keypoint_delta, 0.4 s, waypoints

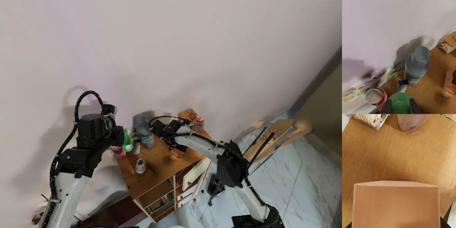R 26 764 434, 24 87 43, 85 3 -53, 70. L -226 539 370, 9 58 81, 99 0 -12, 19. Camera 866, -2 78 63, 100 3 0

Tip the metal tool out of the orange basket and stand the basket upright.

R502500503532500480461500524 L500500500481500502519500498
